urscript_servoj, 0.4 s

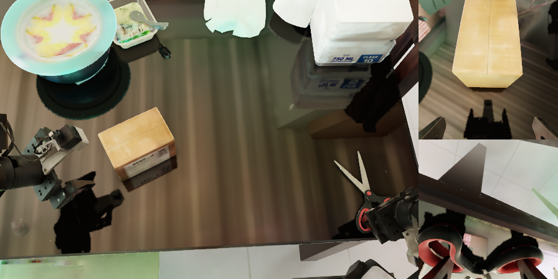R joints -46 71 32 -45 -13 110, 158 -409 17, 22 10 -97, -42 91 0, 70. L joints 0 73 41 -33 40 54, 268 212 99, 32 -63 -71, -88 -47 1, 92. Camera -4 -4 858, 38 -5 -92, -6 -100 4
servoj([-0.7982, 1.2423, 0.5500, -0.7845, -0.2197, 1.9145]) # right
rq_move(60) # right
servoj([0.0086, 1.2819, 0.7135, -0.5700, 0.6913, 0.9422]) # left
rq_move(1) # left

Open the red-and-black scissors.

servoj([-0.7982, 1.2445, 0.5500, -0.7844, -0.2197, 1.9142]) # right
rq_move(59) # right
rq_move(0) # left
